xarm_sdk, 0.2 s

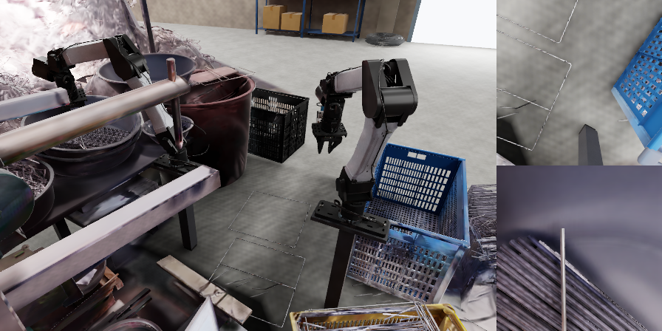R 55 -751 556, -24 -33 -91, -85 52 3, 32. L -197 164 507, -16 -10 -98, -50 87 -1, 31. Camera 744 374 1013, -75 -40 -52, -47 88 0
right.set_servo_cartesian([54.8, -750.8, 556.1, 178.2, -24.1, -120.8])
right.set_gripper_position(284)
left.set_servo_cartesian([-197.1, 164.4, 506.9, -179.6, -10.8, -150.1])
left.set_gripper_position(281)

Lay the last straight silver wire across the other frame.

right.set_servo_cartesian([59.9, -751.1, 547.9, 179.5, -25.3, -121.0])
right.set_gripper_position(318)
left.set_servo_cartesian([-197.0, 164.4, 507.0, -179.7, -10.7, -150.0])
left.set_gripper_position(282)
